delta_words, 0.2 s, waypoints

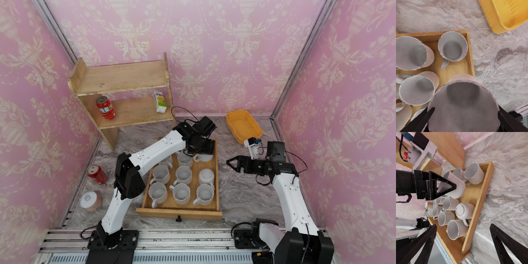R 161 688 385, -69 56 46, 71 65 28, 94. L 25 720 474, 25 92 31, 96 -20 -19, 74. Camera 890, 0 77 63, 100 1 0

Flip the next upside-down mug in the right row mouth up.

R right 14 down 21 near 25 tipnear 7 ccw 3 tipright 7 open 1 L down 6 away 1 tipaway 5 cw 3 tipleft 10 close 12
